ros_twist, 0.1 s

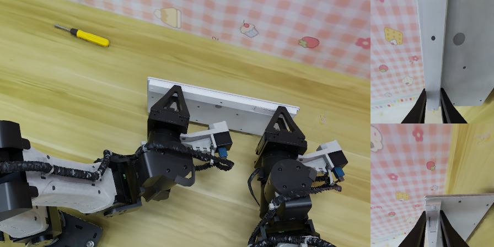R 331 -105 117, 95 21 -22, -23 -1 -97, 24. L 297 85 125, 97 17 -18, -19 2 -98, 24. Camera 39 -33 764, 31 12 -94, 36 -93 0

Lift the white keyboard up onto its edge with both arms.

right_twist: {linear: {x: 0.007, y: -0.007, z: -0.020}, angular: {x: -0.02, y: -0.10, z: 0.01}}
right_gripper: {position: 0.000}
left_twist: {linear: {x: 0.007, y: 0.005, z: -0.045}, angular: {x: 0.01, y: 0.03, z: -0.01}}
left_gripper: {position: 0.000}
